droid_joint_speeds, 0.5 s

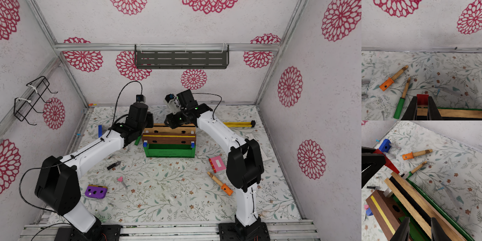R joints 29 115 105 -39 -20 0, 438 4 210, 38 60 -70, 66 -71 -25, 30. L joints -29 98 76 -13 -23 -17, 462 116 231, 86 -3 -51, -3 -100 2, 15. Camera -117 -51 881, 64 0 -77, -1 -100 -1

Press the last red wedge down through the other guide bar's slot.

[0.00, 0.00, 0.00, 0.00, 0.00, 0.00, 0.67, 0.01, 0.00, -0.02, 0.01, -0.01, 0.02, 1.00]
